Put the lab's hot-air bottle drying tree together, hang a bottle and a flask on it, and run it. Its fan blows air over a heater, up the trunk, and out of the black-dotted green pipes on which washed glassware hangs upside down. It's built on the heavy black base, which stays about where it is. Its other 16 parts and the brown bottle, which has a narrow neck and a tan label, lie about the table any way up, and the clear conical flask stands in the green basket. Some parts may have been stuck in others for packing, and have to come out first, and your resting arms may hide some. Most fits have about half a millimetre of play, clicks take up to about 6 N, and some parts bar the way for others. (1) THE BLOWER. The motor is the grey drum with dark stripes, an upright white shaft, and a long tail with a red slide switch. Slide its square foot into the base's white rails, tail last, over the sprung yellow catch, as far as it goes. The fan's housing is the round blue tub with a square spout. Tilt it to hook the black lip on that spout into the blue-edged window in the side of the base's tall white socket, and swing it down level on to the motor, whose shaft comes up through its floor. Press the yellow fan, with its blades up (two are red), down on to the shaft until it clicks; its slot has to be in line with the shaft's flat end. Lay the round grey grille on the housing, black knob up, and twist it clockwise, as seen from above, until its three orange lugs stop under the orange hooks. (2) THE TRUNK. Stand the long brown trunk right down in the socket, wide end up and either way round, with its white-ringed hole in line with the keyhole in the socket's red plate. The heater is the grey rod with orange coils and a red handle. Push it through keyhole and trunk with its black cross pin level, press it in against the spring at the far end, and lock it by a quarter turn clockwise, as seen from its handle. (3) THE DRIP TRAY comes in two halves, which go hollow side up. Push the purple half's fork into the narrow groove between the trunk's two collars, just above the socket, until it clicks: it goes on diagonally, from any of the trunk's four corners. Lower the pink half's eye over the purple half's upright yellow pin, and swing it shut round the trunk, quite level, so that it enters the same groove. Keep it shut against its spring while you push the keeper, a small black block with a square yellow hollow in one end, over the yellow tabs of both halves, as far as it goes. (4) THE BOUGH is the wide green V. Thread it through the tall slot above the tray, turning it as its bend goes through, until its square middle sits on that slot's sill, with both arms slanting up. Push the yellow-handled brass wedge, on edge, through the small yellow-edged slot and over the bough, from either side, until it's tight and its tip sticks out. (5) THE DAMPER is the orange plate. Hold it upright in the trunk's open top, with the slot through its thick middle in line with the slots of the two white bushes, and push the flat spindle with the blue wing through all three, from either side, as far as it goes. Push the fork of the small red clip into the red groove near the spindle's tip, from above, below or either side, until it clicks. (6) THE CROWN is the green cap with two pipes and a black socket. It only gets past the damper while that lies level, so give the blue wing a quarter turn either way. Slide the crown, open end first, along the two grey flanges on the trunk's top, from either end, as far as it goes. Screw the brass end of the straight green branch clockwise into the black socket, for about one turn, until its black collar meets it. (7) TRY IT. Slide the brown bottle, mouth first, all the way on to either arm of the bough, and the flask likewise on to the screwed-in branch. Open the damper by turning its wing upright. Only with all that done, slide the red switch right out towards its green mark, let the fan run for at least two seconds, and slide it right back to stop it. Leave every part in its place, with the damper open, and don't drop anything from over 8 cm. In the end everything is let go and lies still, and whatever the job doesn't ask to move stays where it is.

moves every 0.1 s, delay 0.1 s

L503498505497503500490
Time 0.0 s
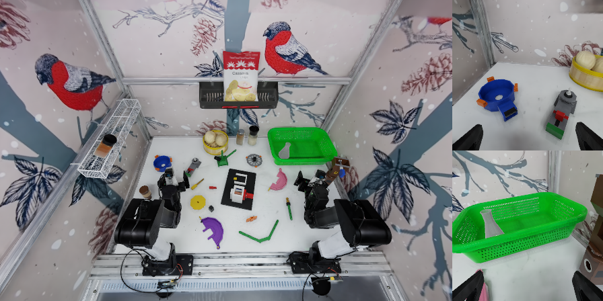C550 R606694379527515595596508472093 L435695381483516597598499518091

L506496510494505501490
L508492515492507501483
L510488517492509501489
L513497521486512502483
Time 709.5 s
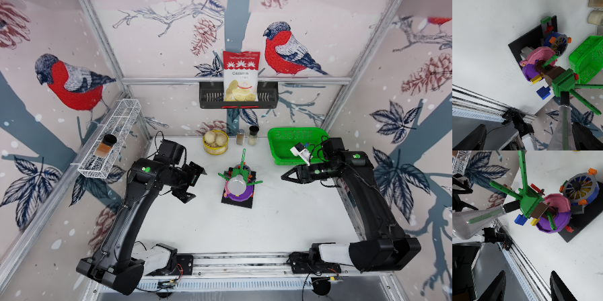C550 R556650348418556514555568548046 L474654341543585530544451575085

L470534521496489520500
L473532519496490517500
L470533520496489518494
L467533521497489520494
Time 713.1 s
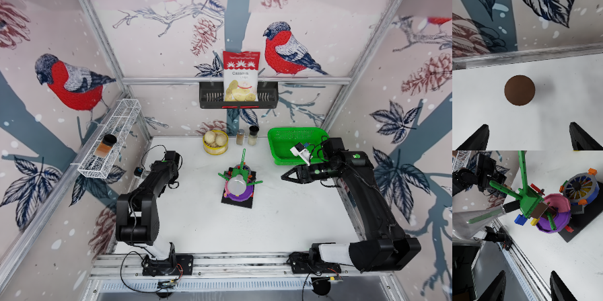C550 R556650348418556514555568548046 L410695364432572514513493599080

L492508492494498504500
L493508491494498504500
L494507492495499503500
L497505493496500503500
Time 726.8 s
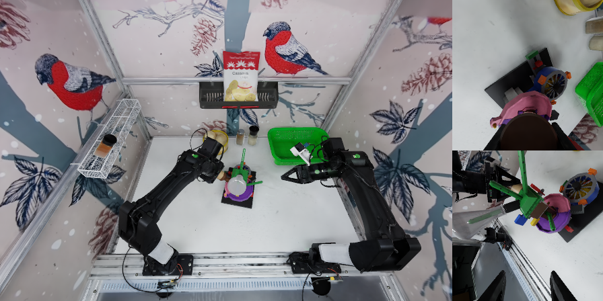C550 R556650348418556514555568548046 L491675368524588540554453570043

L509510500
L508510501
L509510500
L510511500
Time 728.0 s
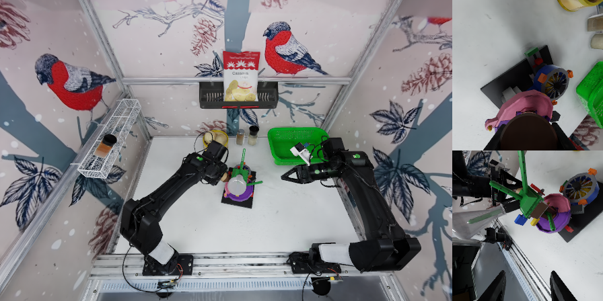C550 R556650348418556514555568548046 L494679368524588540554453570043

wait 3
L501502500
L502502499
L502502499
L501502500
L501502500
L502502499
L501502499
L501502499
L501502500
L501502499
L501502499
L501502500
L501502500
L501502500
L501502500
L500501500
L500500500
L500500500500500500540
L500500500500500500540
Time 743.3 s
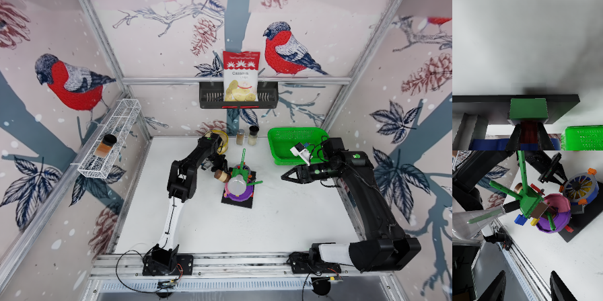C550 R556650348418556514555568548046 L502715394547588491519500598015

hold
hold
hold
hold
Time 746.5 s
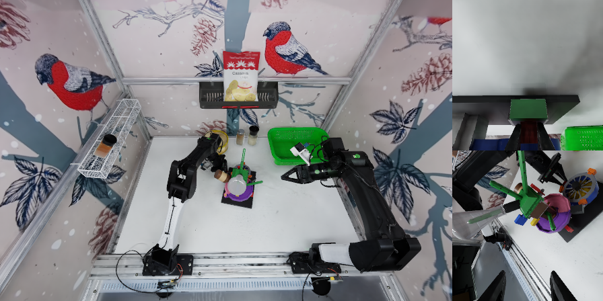C550 R556650348418556514555568548046 L501714394547588491519500598015

hold
hold
hold
hold
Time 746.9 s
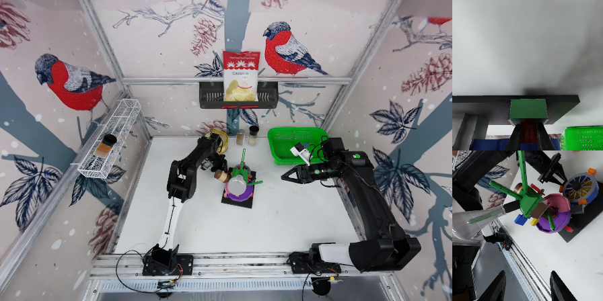C550 R556650348418556514555568548046 L501714394547588491519500598015

hold
hold
hold
hold
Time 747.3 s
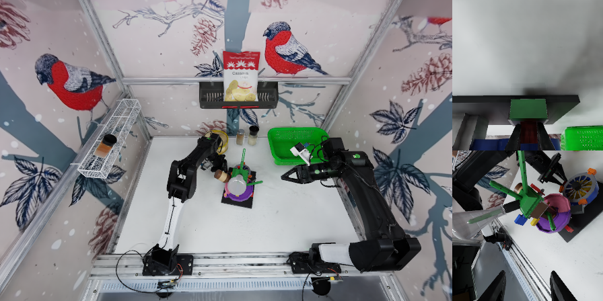C550 R556650348418556514555568548046 L501714394547588491519500598015

hold
hold
hold
hold
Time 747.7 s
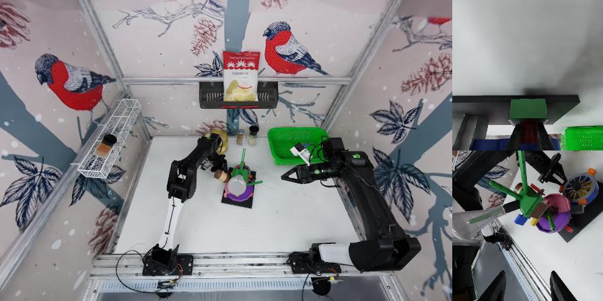C550 R556650348418556514555568548046 L501714394547588491519500598016

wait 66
L503499500
L505500499
L507500499
L507500499
L509500499
L511500499
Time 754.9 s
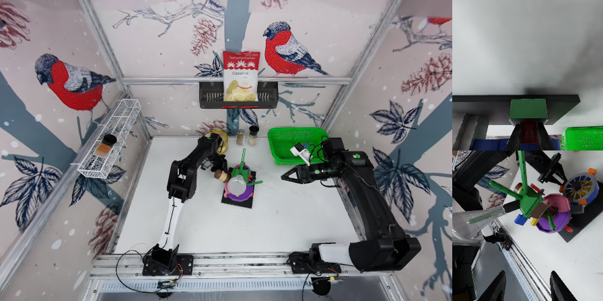C550 R556650348418556514555568548046 L501714394546588491519500598016

L513501498
L516501498
L515501498
L514501498
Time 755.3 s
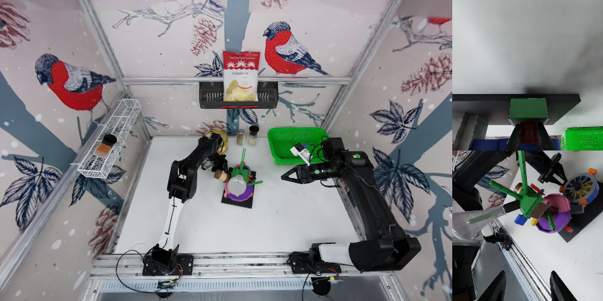C550 R556650348418556514555568548046 L502714394545589491518500598016

L512501499
L511501499
L511501499
L511501499
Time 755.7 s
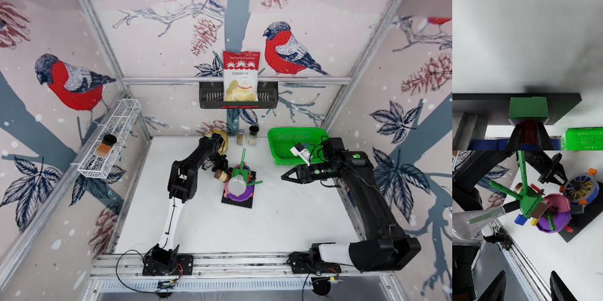C550 R556650348418556514555568548046 L503714394545589491518500598016

L510501499
L508501500
L506501500
L504501500
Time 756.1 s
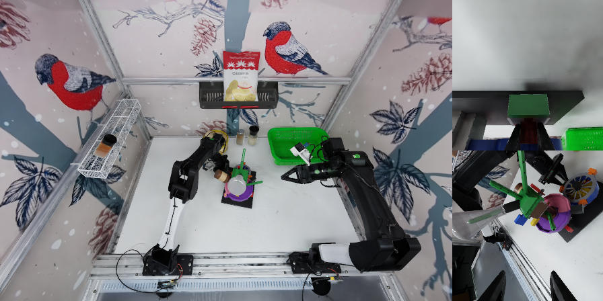C550 R556650348418556514555568548046 L504714394545589492518500598016

L503500501
L502500501
L502500501
hold
L502500501
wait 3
L501500500
L500500500500500500490
L499500500500500500522
L499500500500500500522
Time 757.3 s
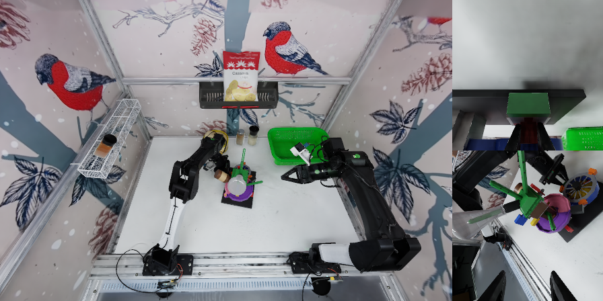C550 R556650348418556514555568548046 L505714393546589491518500598018

L499500500500500501518
L493503502501499503500
L489505503501499505500
L489505503501499505500
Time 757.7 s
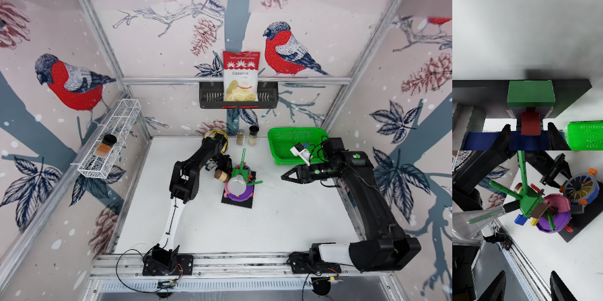C550 R556650348418556514555568548046 L507713393549587490519500598036

L487499503501499505500
L486491503501499504500
L480476503
L474464504
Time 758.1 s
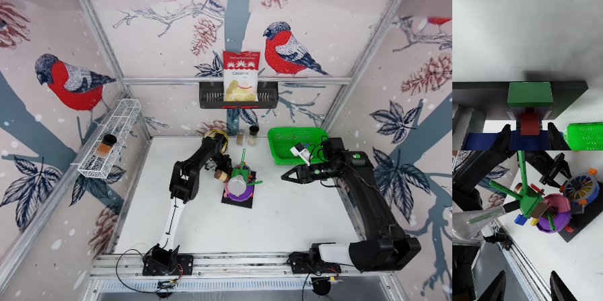C550 R556650348418556514555568548046 L506711393547588491519500598036

L469456503
L467455499498501503500
L475472493496502503500
L483492488494502504500
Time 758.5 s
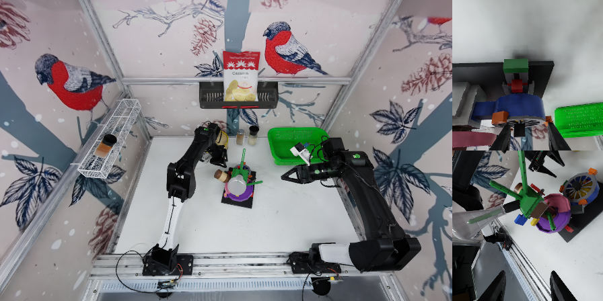C550 R556650348418556514555568548046 L499694399549587498516493598036

L489508484492502504500
L492511488494502503500
L493509492496502503500
L494507494497502502500
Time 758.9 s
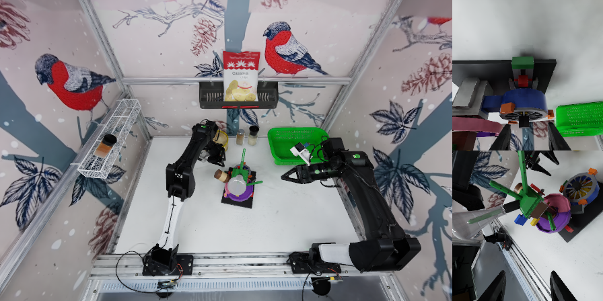C550 R556650348418556514555568548046 L498696396547588493518499598036

L495504497
L496503499
L497503500
L497503500
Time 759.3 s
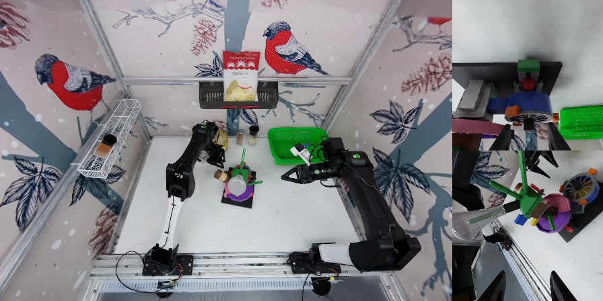C550 R556650348418556514555568548046 L497696395546588491519500598036

L498502501
L500501501
hold
hold
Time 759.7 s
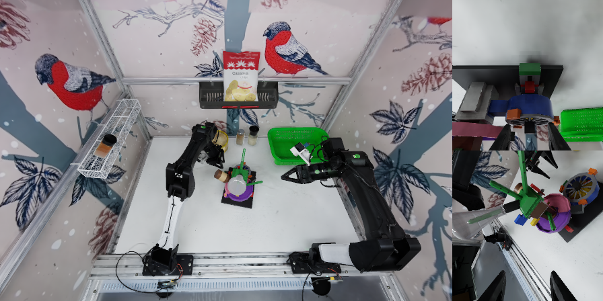C550 R556650348418556514555568548046 L496697395545589491519500598036

hold
L501498501
L501498501
L501498501
L501498501
L501498501
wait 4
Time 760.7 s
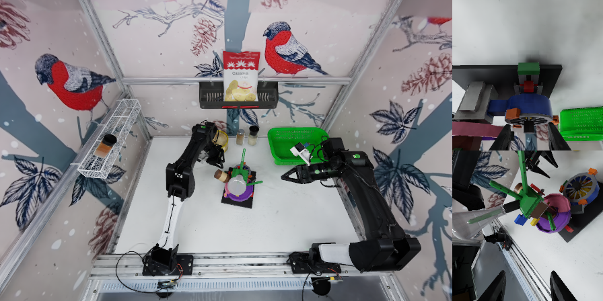C550 R556650348418556514555568548046 L496696395546589491519500598036

hold
hold
hold
hold
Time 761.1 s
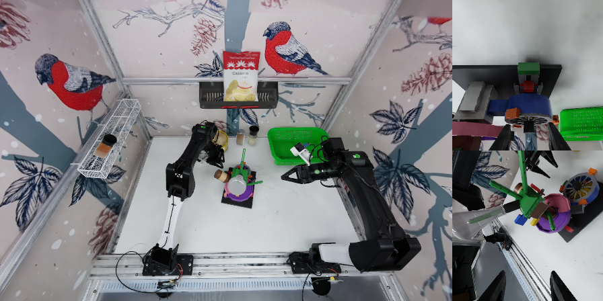C550 R556650348418556514555568548046 L496696395546589491519500598036

hold
hold
hold
hold
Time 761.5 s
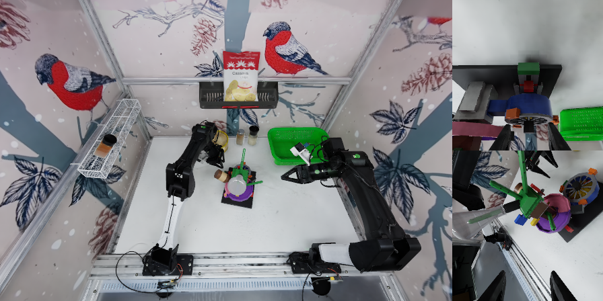C550 R556650348418556514555568548046 L496696395546589491519500598036

hold
hold
hold
hold
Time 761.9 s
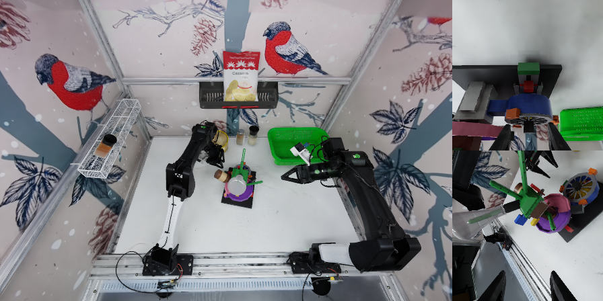C550 R556650348418556514555568548046 L496696395546589491519500598036

done
